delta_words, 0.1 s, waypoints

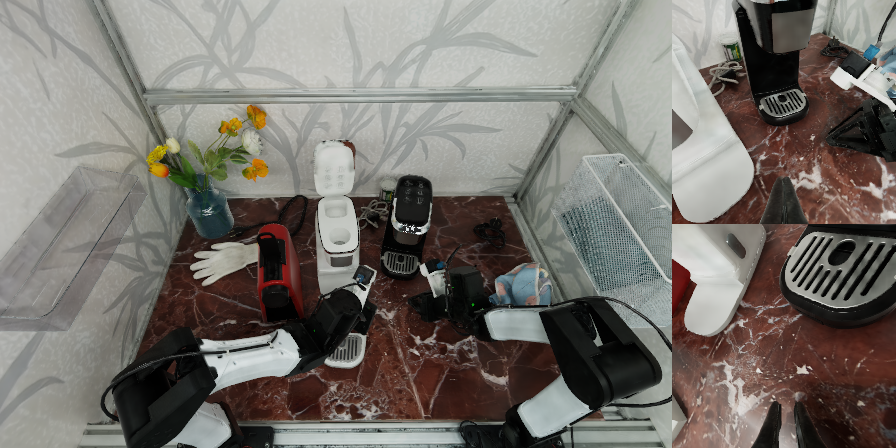R 201 828 432, -57 65 49, 82 42 39, 8. L 65 715 393, 50 41 76, 83 1 -56, 0. Camera 861, -1 76 65, 100 1 0

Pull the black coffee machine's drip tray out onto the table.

R right 22 up 45 away 51 tipaway 1 cw 7 tipleft 5 open 7 L right 3 up 3 near 5 tipaway 1 cw 1 tipright 1
